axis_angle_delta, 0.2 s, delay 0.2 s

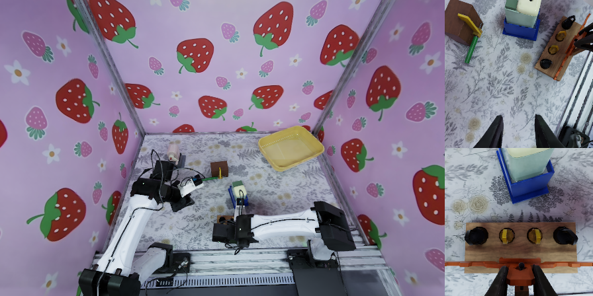R 126 -4 92, 51 -4 -86, -8 -100 0, 26. L 197 198 200, 22 -47 -85, -90 -43 0, 33. Camera -128 76 911, 64 -2 -77, -3 -100 0

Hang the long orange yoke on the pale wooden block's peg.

right position: -0.5 -0.1 -0.4; rotation: -0.35 0.39 0.85 0.3; gripper: 1.5
left position: 0.0 0.0 0.0; rotation: 0.42 -0.88 0.22 0.1; gripper: 3.3
